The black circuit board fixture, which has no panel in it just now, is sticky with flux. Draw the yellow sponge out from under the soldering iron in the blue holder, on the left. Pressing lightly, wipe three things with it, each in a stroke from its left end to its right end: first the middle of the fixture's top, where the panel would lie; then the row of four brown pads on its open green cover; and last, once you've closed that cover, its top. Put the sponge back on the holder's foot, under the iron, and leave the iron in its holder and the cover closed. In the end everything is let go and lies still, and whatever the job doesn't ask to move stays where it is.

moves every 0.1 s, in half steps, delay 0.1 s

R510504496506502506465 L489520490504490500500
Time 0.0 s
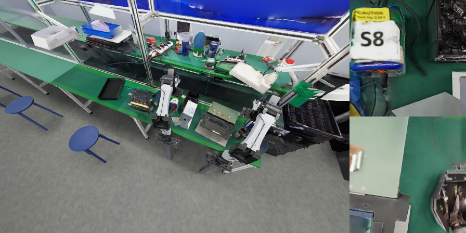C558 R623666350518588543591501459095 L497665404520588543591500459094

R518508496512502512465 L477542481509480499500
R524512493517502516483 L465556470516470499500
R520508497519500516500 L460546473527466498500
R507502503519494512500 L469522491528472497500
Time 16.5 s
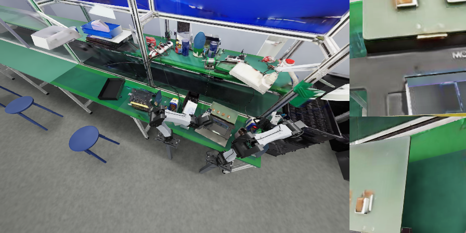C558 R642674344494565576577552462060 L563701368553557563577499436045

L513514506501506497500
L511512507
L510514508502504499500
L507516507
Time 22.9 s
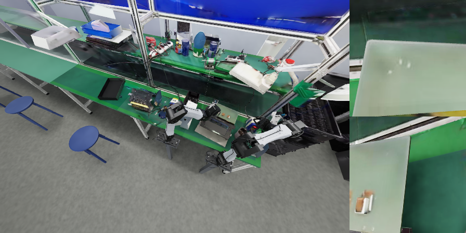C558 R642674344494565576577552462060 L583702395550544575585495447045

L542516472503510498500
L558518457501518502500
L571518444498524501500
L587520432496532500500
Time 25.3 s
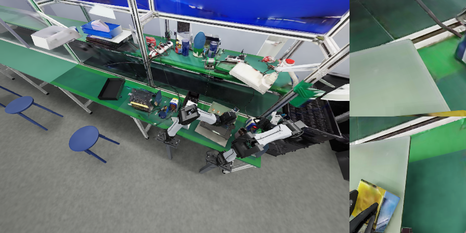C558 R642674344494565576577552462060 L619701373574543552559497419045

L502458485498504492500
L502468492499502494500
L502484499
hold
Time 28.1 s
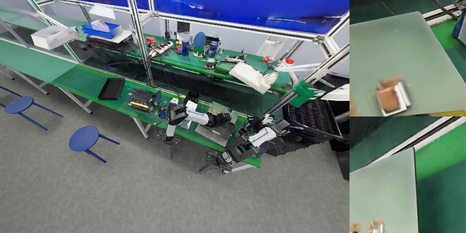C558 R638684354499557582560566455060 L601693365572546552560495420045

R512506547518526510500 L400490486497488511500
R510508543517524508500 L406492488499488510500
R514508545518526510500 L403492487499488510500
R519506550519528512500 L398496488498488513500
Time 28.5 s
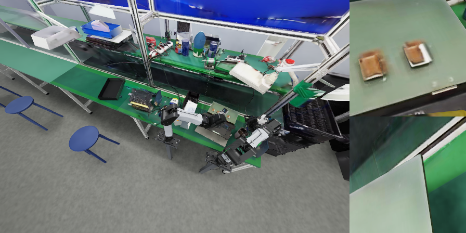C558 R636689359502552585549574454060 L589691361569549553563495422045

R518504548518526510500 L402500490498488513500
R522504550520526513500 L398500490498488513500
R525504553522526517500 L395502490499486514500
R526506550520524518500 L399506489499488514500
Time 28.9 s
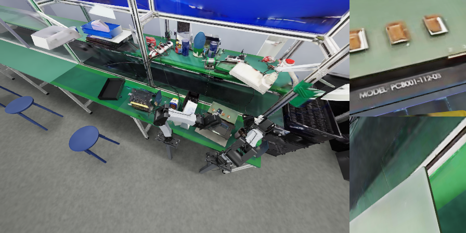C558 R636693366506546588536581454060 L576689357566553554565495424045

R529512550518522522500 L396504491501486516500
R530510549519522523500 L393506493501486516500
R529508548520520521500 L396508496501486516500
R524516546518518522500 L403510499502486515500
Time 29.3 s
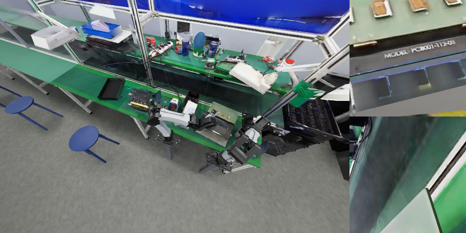C558 R638697372508543590522587456060 L565687354563556554567496426045

R522518543520516521500 L413512504504486514500
R521518539518514517500 L423514505505488516500
R518510529515512512500 L435514509506490513500
R515504524514508508500 L452512513506490510500
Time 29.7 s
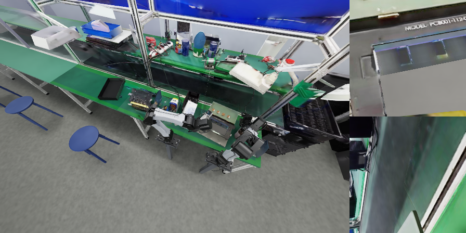C558 R640703377508539592507591460060 L556686351559559554569497428045

R513502520512506504500 L465508515507492507500
R509508518509506504500 L472508512507494507500
R505512516507504503500 L477506512506494506500
R504512514507502503500 L477506512506496506500
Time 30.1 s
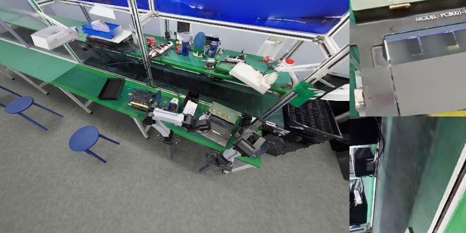C558 R641704378509536593501593463060 L553687351557560555571498429045

R505512516506502501500 L479504511508496505500
R504512514506502501500 L482504509507496503500
R502506511 L488502507504498502500
R501502509 L494500506
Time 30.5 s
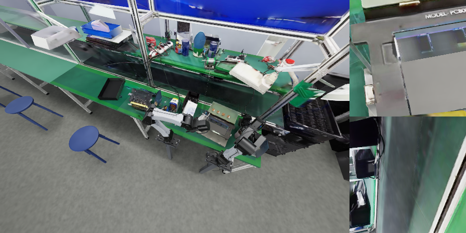C558 R642707379509536593498593464060 L551687352555560558572501430045

R501498509 L498500504
R501498509
R501500509
R500500507
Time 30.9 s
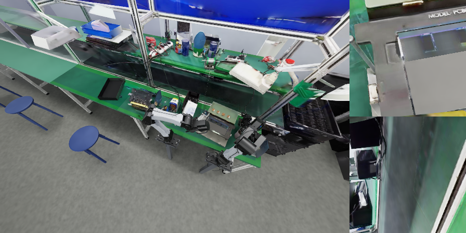C558 R642707380509535593498594465060 L551687353555560558572501430045

R500500507
R500500504
hold
hold
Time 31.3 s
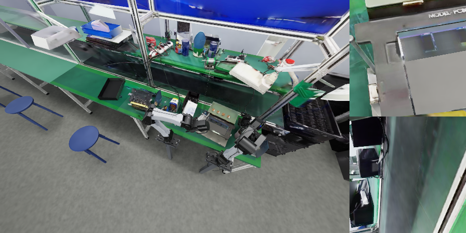C558 R641707381509534594499594466060 L551687353555560558572501430045

hold
hold
hold
hold
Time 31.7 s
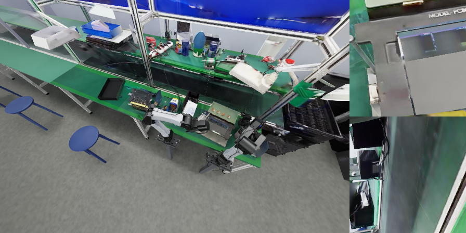C558 R642707381510534594499594466060 L551687353555560558572501430044

R478502502500486500500
R458502505500470500500
R440498506501456497500
R431496507500448493500
R442476505504452479500
R455456504510456466500
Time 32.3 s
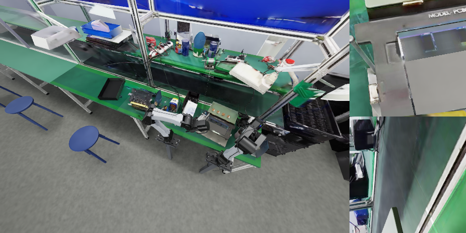C558 R635708381495534594505594466060 L551687353555560558571501430044

R465448500513462457500
R472436496516468450500
R472430493520470445500
R474428492521472442500
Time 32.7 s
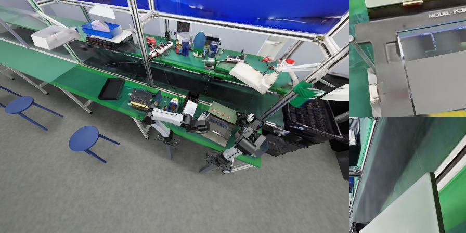C558 R630705381486533593526592471060 L551687353555560558571501430044

R473434491521474442500
R471436487521476442500
R467436485523476441500
R464436480524476440500
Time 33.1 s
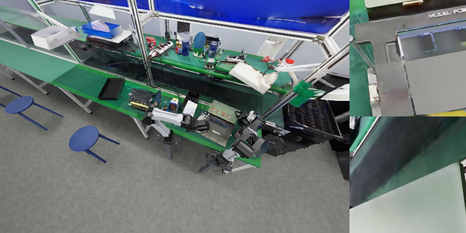C558 R628699379485531594550584480060 L551687353555560558571501430044

R465442477524476440500
R464446475523474441500
R463450471521474442500
R462450469521474442500
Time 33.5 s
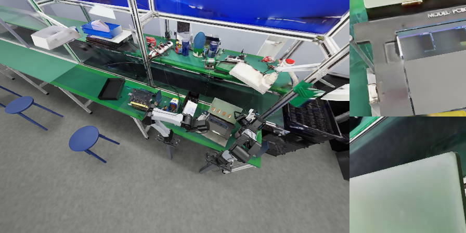C558 R624693376485527595574566493060 L551687352556560557571501430044

R462452465521474442500
R460454461521476442500
R459460457521478442500
R458466455521478442500
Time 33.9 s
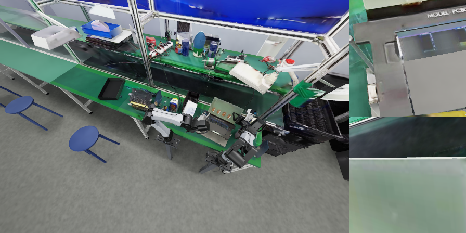C558 R620690372484525596588547502060 L551687352556560557571501430044

R458472451518480442500
R459478448514482442500
R461486444508484444500
R462494441504486446500 L500500500500500500506
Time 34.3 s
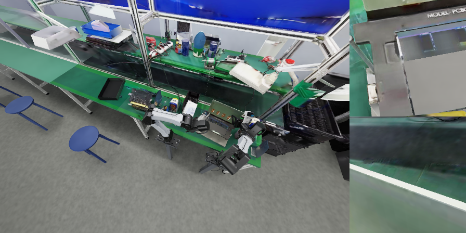C558 R615685365485521597598519511060 L551687352556560557571501430044

R465512435494492452500
R465530428485496457500
R467544424476502468500
R468556421467508478500
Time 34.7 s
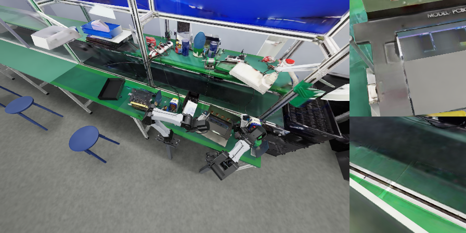C558 R611684355491525596599489512060 L551687352556560557571501430044

R468568421459514490500
R470572420454520498500
R472574424454524502500
R476572428457526506500
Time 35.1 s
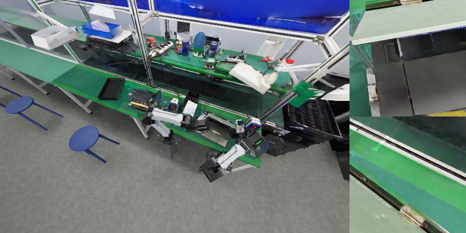C558 R607693344502543590598484506060 L551687352556560557571501430044

R478572434460526508500
R479574440463526513500
R479570443465524515500
R479560443467524515500
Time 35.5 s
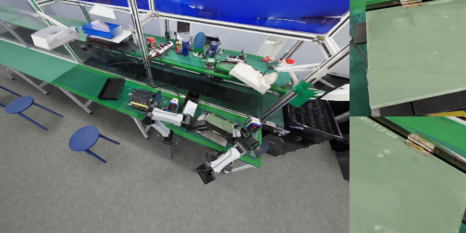C558 R606702337511556582599485497060 L551687352556560557571501430044

R480540444472524515500
R476530446474524516500
R480504444476528517500 L514508519503498498500
R483476442474532519500 L529516539504496495500
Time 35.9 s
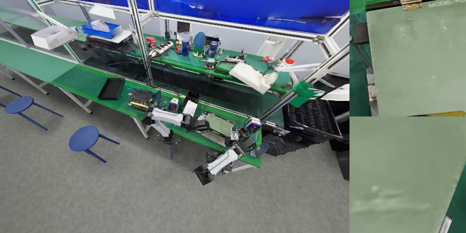C558 R603709328516570570599490487060 L551688353556560558572501430044

R497438450477534516500 L544522555506496494500
R505426455475536520500 L557522554505498492500
R504440460477534524500 L560518543504502491500
R514444470480534522500 L560516540505504490500
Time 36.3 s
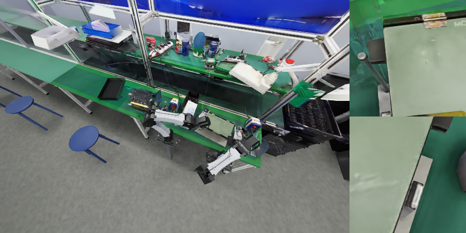C558 R607697323523577559596492473060 L555693363552558562576502435044

R523446476484536519500 L560514540504504488500
R530442484485534518500 L558514541504504488500
R541444491489534516500 L548520529504504491500
R547446497491534512500 L537524515504504491500
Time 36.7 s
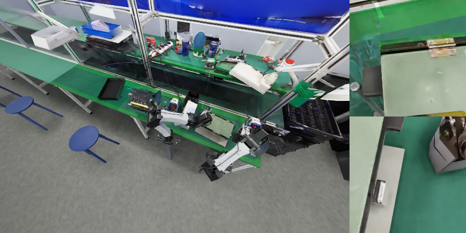C558 R614688322526583549591496459060 L561697371553555564577500436044

R552446501493534511500 L530530507502504492500
R532460499495526508500 L524520504501504494500
R532460499495524508500 L518508503501502494500
R532460499497524507500 L516496499501502494500
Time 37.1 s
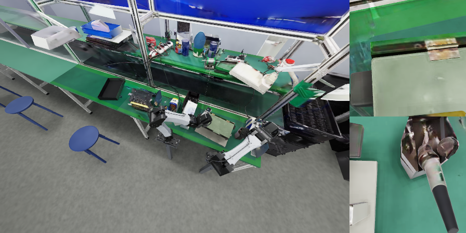C558 R622683324528586543585498448060 L563701371555554564576500435044

R538450500499524506500 L513498499
R535454500499524506500 L511502498
R517472494497518507500 L509502499
R509478492497516507500 L506504499
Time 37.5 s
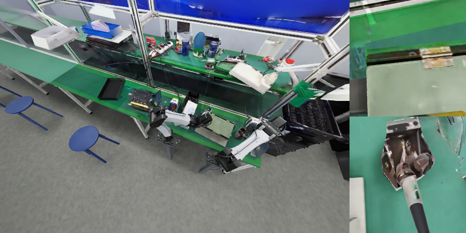C558 R630677326531587539580498440060 L564700372556553564576499435044

R503476489499514506500 L503502498
R505472492500512504500
R505476492499512506500
R502480492499512506500
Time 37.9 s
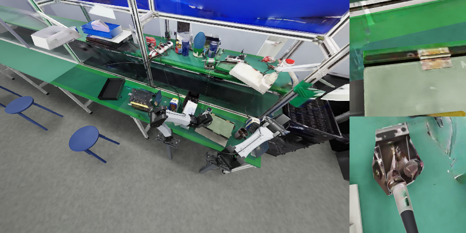C558 R634675327532588536577499436060 L565700372556552564576499435044

R501480490499510506500
R501480490499510506500
R501478490500510504500
R495482489499508503500
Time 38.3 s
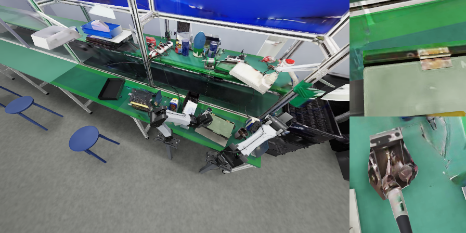C558 R636673328532588534574499433060 L565700372556552564576499435044

R490486487499506503500
R487490487
R488490488
R488488488
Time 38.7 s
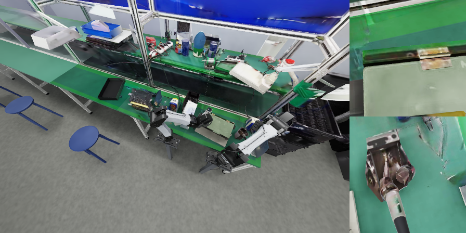C558 R637673328532589533573499432060 L565701372556552564576499435044

R488488488
R489490490
R491496494
R494498494
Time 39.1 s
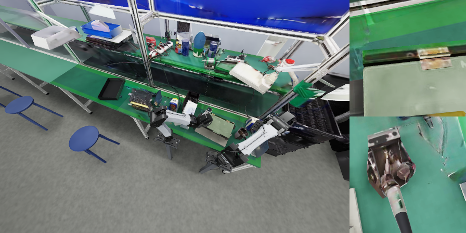C558 R635672327531589533573500432060 L565701372556552564576499435044

R498496497
R499496498
R501496502
L500500500500500500506
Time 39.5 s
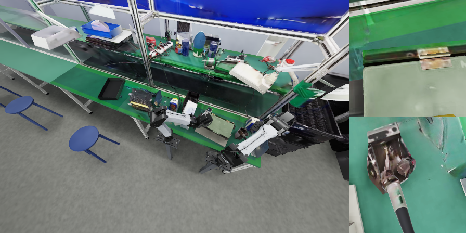C558 R635672326531589533573500431060 L565701372556553564576499435041

hold
L500500500500500500506
R500500500 L500500500500500500506
hold
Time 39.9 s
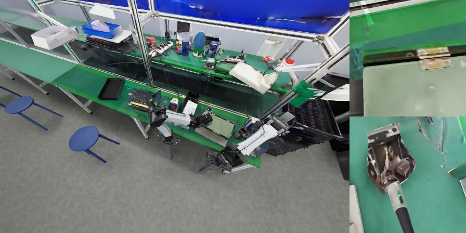C558 R635672326531589533573500431060 L565701372556553564576499435036

L500500500500500500506
hold
L500500500500500500506
L500500500500500500506
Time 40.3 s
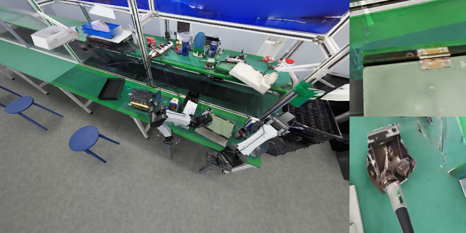C558 R635671326532589533572500431060 L565701372556553564576499435032

hold
L500500500500500500506
hold
L500500500500500500506
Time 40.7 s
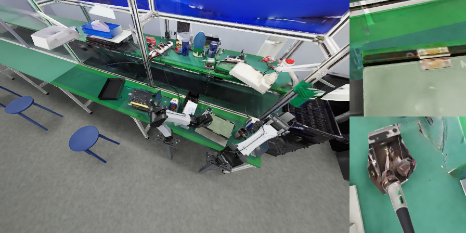C558 R635671326532589533572500431060 L565701372556553564576499435027

L500500500500500500506
hold
L500500500500500500506
hold
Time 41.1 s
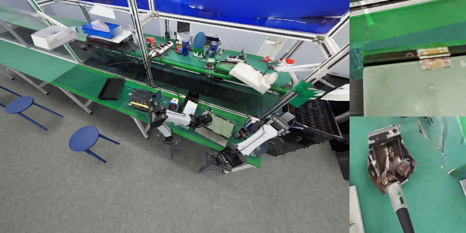C558 R635671326532589533572500431060 L565701372556553564576499435022

L500500500500500500506
L500500500500500500506
hold
L500500500500500500506
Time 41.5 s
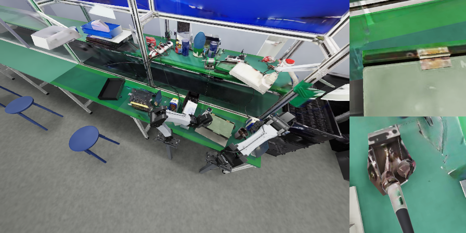C558 R635671326532589533572500431060 L565701372556553564576499435018

hold
L500500500500500500506
L500500500500500500506
hold
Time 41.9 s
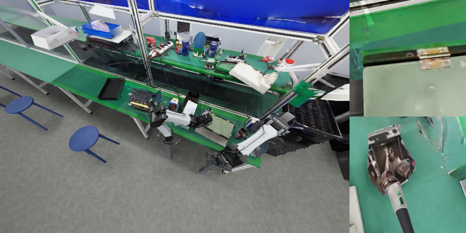C558 R635671326532589533572500431060 L565701372556553564576499435013

L500500500500500500506
hold
L500500500500500500506
L500500500500500500506
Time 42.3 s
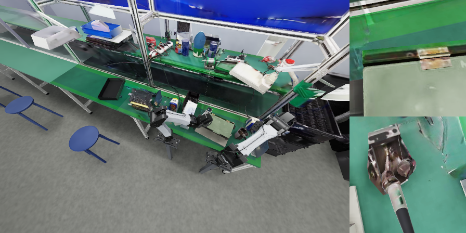C558 R635671326532589533572500431060 L565701372556553564576499435008

hold
L500500500500500500506
hold
L500500500500500500506
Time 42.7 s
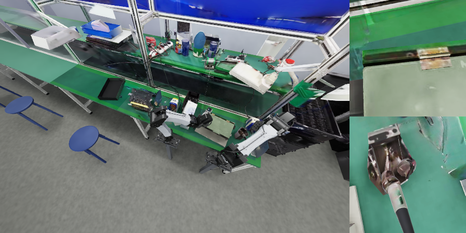C558 R635671326532589533572500431060 L565701372556553564576499435003

L500500500500500500506
hold
L500500500500500500506
hold
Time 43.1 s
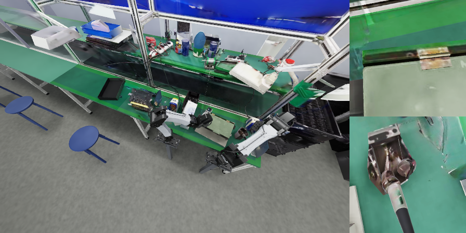C558 R635671326532589533572500431060 L565701372556553564576499435000

L500500500498496501540
L499502503496494505540
L498500504494490506540
L499494506494488506540
L496492505494486506540
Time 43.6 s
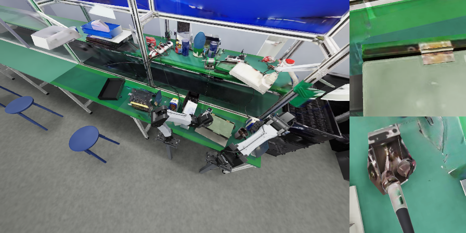C558 R635671326532589533572500431060 L565702372554556564577500436068

L494494506494484506522
L493496507495484508507
L491496505495484508500
L491504505499488506500
